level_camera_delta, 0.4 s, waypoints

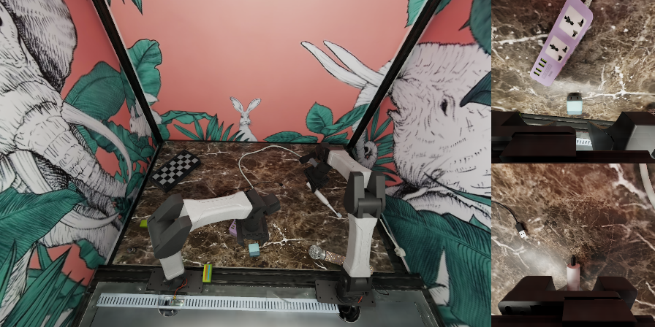R 350 821 533, -14 98 10, 87 7 49, 21. L 35 772 255, 1 100 0, 99 -1 11, 63. Camera 852, 1 76 65, 100 -1 0

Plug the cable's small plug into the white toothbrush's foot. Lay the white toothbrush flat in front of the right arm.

R500512495496500500479 L503504501499500501501
